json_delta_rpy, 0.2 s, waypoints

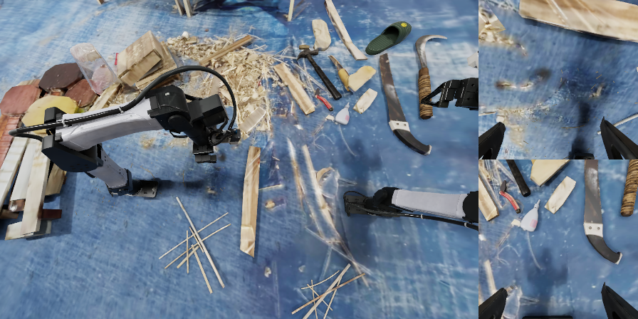R 273 -538 303, 45 1 -89, -2 -100 -2, 92. L 137 131 181, 1 -17 -98, -99 -13 2, 92. Camera -82 -2 722, 32 7 -94, 8 -100 -4

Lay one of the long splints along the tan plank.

{"left": {"position": {"x": -92.3, "y": -44.7, "z": -25.1}, "rotation": {"roll": 2.3, "pitch": -0.9, "yaw": -16.5}}}
